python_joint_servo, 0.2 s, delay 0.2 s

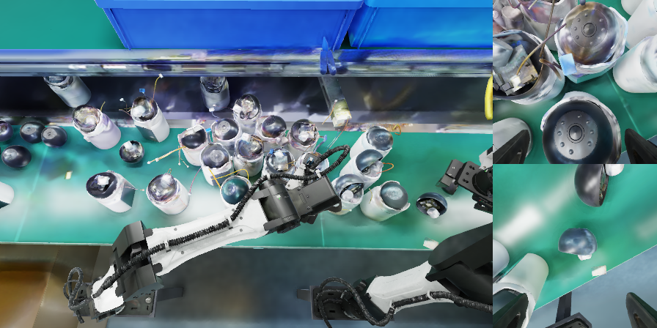R joints -44 105 98 -79 0 -9, 254 -555 159, 5 -4 -100, -58 -81 0, 93. L joints -67 126 117 -56 -21 -37, 257 -150 139, 48 -22 -85, -44 -90 -1, 90. Camera 43 -33 825, 39 1 -92, 1 -100 0
right.servo_j([-0.769, 1.836, 1.706, -1.382, -0.006, -0.150])
right.gripper.move(0.093)
left.servo_j([-1.176, 2.198, 2.037, -0.979, -0.366, -0.638])
left.gripper.move(0.090)

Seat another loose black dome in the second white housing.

right.gripper.move(0.094)
left.servo_j([-1.181, 2.133, 2.149, -1.166, -0.363, -0.644])
